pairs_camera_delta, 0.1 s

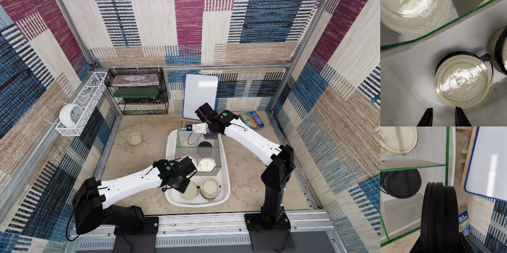R 98 19 843, -1 11 99, 2 -99 11, 27. L -45 280 786, 15 46 87, 88 35 -33, 26. Camera 891, -2 -64 -77

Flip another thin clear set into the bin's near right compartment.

R: position x=+0 y=+0 z=+0 grip=-13 | L: position x=-3 y=+3 z=+1 rotation rx=-0.5 ry=-1.2 rz=+0.5 grip=+1
